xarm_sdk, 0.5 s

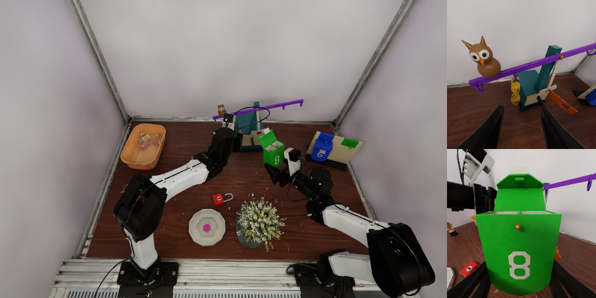R 347 -140 199, 78 61 -11, 61 -79 -2, 70. L 458 20 237, 93 -25 -27, -24 -97 6, 57. Camera -147 63 894, 62 -1 -79, 0 -100 2
right.set_servo_cartesian([346.8, -140.0, 199.0, -171.2, -83.7, 29.2])
right.set_gripper_position(637)
left.set_servo_cartesian([457.7, 20.2, 237.1, 167.8, -73.8, -2.4])
left.set_gripper_position(518)

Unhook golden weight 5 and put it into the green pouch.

right.set_servo_cartesian([346.8, -140.0, 198.9, -171.0, -83.7, 29.0])
right.set_gripper_position(543)
left.set_servo_cartesian([473.8, 16.5, 180.7, 176.0, -76.7, 4.4])
left.set_gripper_position(418)
